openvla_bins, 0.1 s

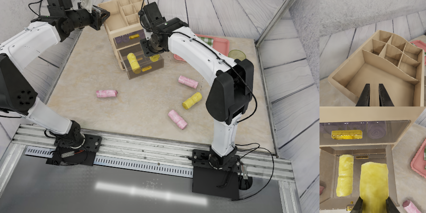R -39 -249 670, -24 -17 96, 92 -36 17, 27. L -225 -388 642, 55 -54 64, 80 55 -23, 13. Camera 708, 0 -42 -91

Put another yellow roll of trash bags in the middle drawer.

129 129 130 127 128 128 59 128 128 128 128 128 129 33
